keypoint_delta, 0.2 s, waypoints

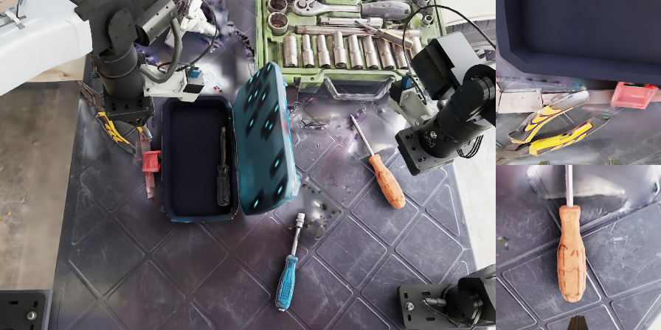R 306 603 235, 0 100 -1, 94 0 35, 0. L -154 600 315, -1 100 -1, 19 -1 -98, 37. Camera 704, 5 94 35, 100 -5 0

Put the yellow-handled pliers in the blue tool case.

R500500500500500500500500500 L464507526479499502529501490
